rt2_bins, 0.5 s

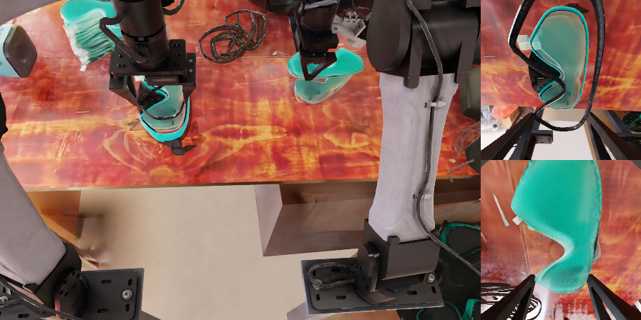R 432 -184 55, -1 1 -100, -100 -5 1, 77. L 294 95 117, -1 1 -100, 3 -100 -1, 79. Camera -81 -2 558, 49 -6 -87, -6 -100 3

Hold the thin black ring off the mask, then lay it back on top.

0 86 124 130 127 129 135 56 128 128 128 128 128 128 49
